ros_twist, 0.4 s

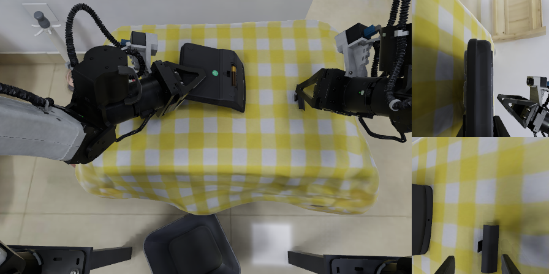R 333 -192 43, 46 47 -76, 7 -87 -50, 44. L 347 26 65, 54 -78 -33, 1 -38 92, 20. Camera 64 -8 544, 33 3 -94, 3 -100 -2

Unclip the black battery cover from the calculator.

right_twist: {linear: {x: 0.015, y: 0.080, z: 0.033}, angular: {x: -0.32, y: -0.31, z: 1.25}}
right_gripper: {position: 0.045}
left_twist: {linear: {x: 0.000, y: 0.000, z: 0.000}, angular: {x: 0.00, y: 0.00, z: 0.00}}
left_gripper: {position: 0.000}
